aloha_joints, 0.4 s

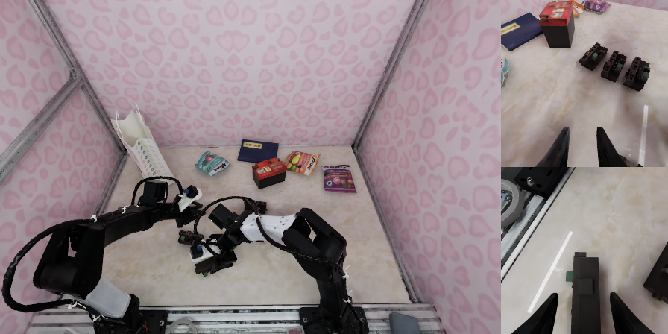R joints 53 111 68 -26 -35 -56, 169 79 40, -29 57 -77, 90 43 -2, 58. L joints -9 92 45 -2 45 39, 342 125 92, 34 -77 -55, -91 -41 1, 31. Camera -121 -61 880, 65 0 -76, -1 -100 -1
[-0.165, 1.606, 0.779, -0.030, 0.777, 0.679, 0.34, 0.921, 1.935, 1.182, -0.460, -0.612, -0.972, 0.63]

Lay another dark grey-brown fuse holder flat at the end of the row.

[-0.165, 1.606, 0.779, -0.030, 0.777, 0.679, 0.35, 0.921, 1.932, 1.175, -0.452, -0.610, -0.963, 0.00]
